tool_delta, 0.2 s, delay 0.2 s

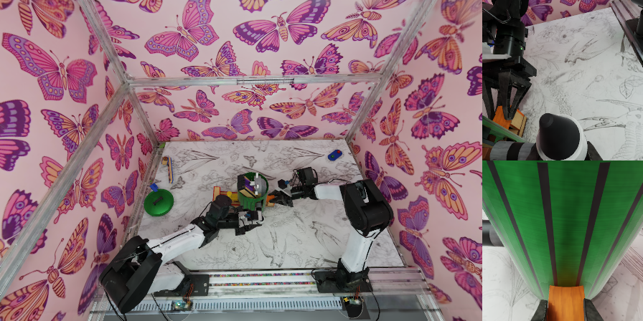R 129 825 437, -93 37 -1, -1 0 100, 28. L 59 758 302, 91 38 15, 7 23 -97, 31. Camera 888, -1 78 62, 100 1 0

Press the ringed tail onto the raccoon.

R500500500500500500472 L498501500499499499469
